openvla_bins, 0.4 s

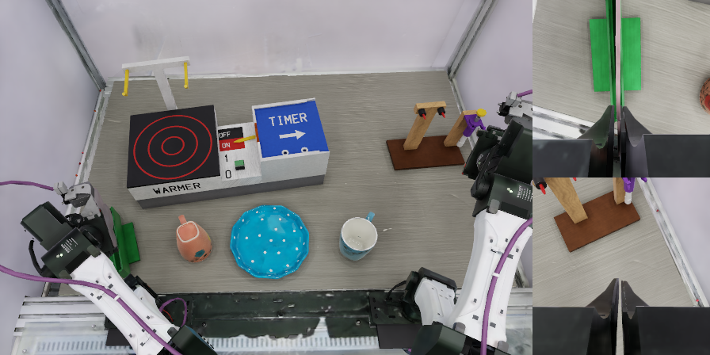R 438 -40 794, 34 -42 84, 93 30 -22, 0. L -357 147 858, -16 -10 98, 95 -28 13, 3. Camera 938, -3 -51 -86

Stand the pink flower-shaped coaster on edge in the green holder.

128 128 128 128 128 128 0 129 135 138 126 129 127 0
